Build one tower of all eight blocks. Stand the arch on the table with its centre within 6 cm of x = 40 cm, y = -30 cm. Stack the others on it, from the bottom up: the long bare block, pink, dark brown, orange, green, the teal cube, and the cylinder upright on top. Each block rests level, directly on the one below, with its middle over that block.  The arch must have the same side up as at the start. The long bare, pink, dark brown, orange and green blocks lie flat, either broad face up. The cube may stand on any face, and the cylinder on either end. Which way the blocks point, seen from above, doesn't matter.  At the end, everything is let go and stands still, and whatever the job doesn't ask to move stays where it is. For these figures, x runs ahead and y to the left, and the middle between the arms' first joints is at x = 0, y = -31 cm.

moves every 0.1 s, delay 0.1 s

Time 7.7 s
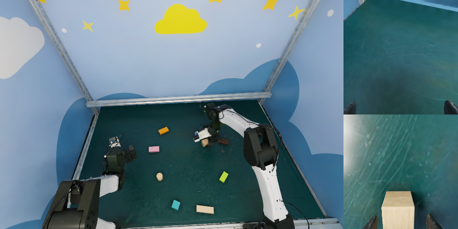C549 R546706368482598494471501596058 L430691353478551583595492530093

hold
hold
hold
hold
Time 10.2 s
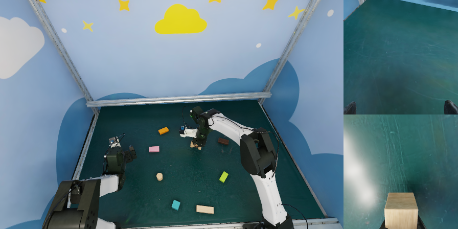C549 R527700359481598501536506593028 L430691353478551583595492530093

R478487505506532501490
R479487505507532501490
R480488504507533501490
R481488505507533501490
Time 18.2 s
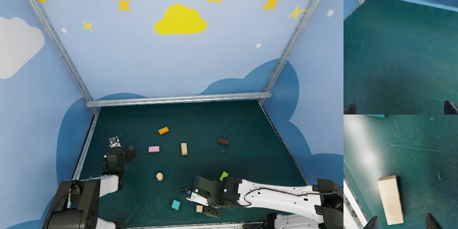C549 R533699285484599506524498597058 L430691353478551583595492530093

R497499491499487505500
R495497493499491505500
R495496494499493505500
R496495495498495505500
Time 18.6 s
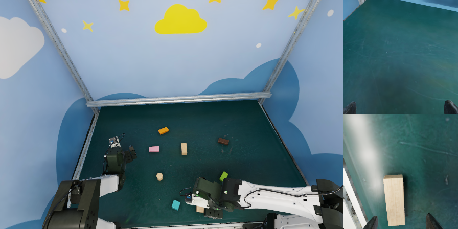C549 R533700284484599505515498599058 L430691353478551583595492530093

R496496495498496505500
R497496495498497504500
R497496495498497504500
R498496496499498504500
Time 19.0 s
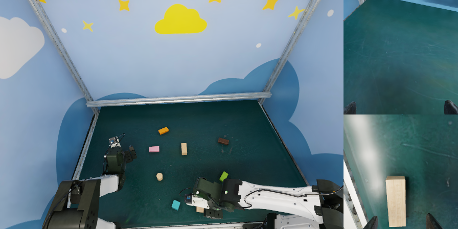C549 R533700284482598503513499599058 L430691353478551583595492530093

R498497498499498503500
hold
hold
hold
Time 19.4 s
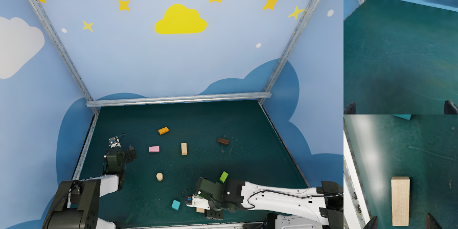C549 R532699283479598502511500599058 L430691353478551583595492530093

hold
hold
R500507500
R500512500
R501513500500501499500
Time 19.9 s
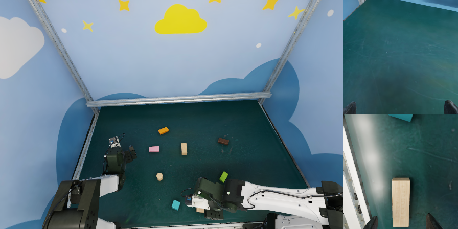C549 R532700283478598502511500599058 L430691353478551583595492530093

R501515500
R500513501
R500514501
R501513501
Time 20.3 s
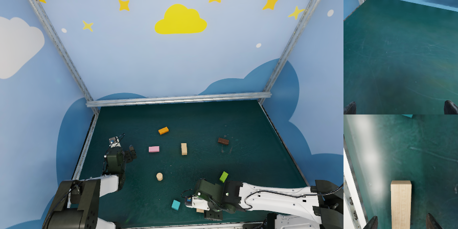C549 R532703283479598502511500599058 L430691353478551583595492530093

R501512501
R501512501500502499500
R501510500
R501509500
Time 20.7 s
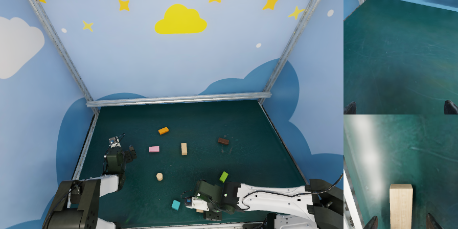C549 R532706283478598502511500599058 L430691353478551583595492530093

R501507501
R501506500
R503505500
R503505500
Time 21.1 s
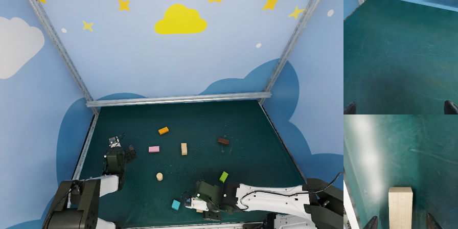C549 R531706283478597502511500599058 L430691353478551583595492530093

R504505500500502498500
R503505500
R503504500
R502502500
hold
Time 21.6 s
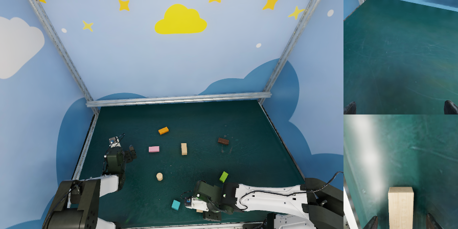C549 R532707283479598502512501599058 L430691353478551583595492530093

hold
hold
hold
hold
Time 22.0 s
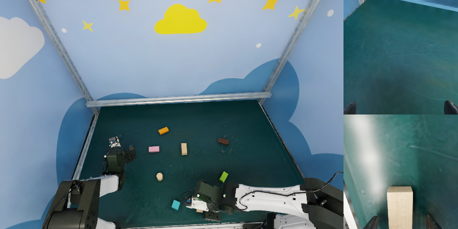C549 R532707283479598502512500599058 L430691353478551583595492530093

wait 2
R500500500499500500460
R500500500500500500460
R500500500500500500461
R500500500500500500477
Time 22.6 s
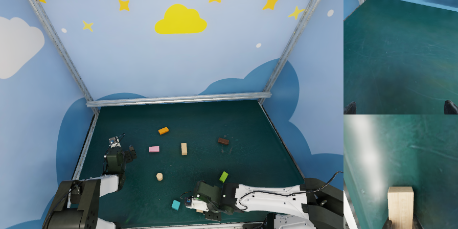C549 R532707283479598502512500599024 L430691353478551583595492530093

R500500500500500500477
R500500500500500500477
R500482505
R499464510
R495462525500506501490
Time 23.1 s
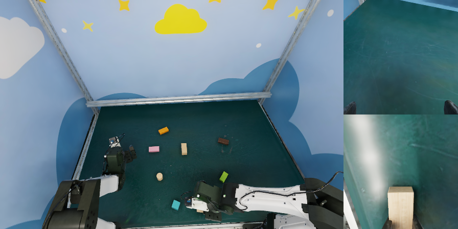C549 R533706283481598502513501599024 L430691353478551583595492530093

R490467538501511502490
R493480542500514500490
R497491528499510498490
R496494529499511499490
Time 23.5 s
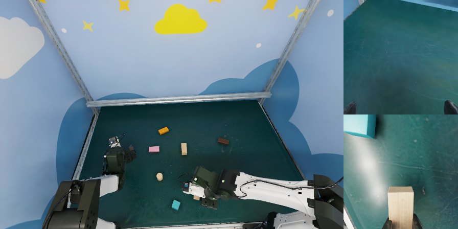C549 R528698295479598506525499597024 L430691353478551583595492530093

R494492534499513500490
R490491542500516501490
R488490546500518501490
R489491546500519501490
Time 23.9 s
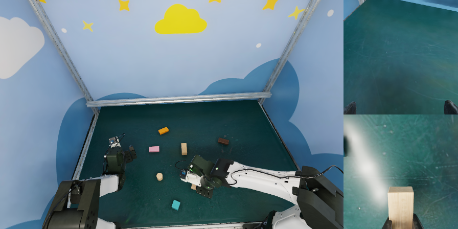C549 R526697305480598508538500593024 L430691353478551583595492530093

R491492541500518501490
R492492542500520501490
R492491542500521501490
R493492537500519501490
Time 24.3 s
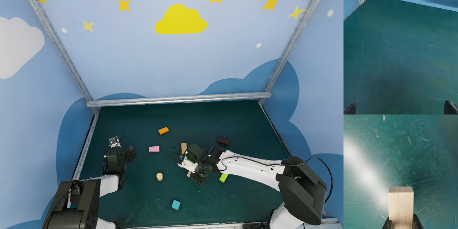C549 R521696318481598511554501584024 L430691353478551583595492530093

R494492539500521500490
R494492540500523500490
R495493533500518500490
R497493534500520500490
